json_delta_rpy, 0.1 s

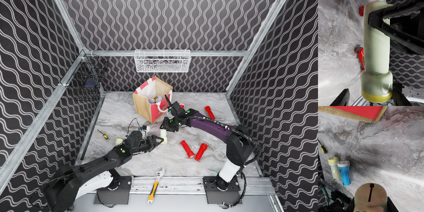R 288 22 149, 13 55 -82, -1 -83 -56, 35. L 195 47 151, 38 -83 -41, 0 -45 89, 59. Camera -130 48 891, 63 0 -78, 1 -100 0

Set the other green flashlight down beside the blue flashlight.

{"right": {"grip": 0.00}, "left": {"position": {"x": 0.9, "y": -2.1, "z": -1.0}, "grip": 0.65}}
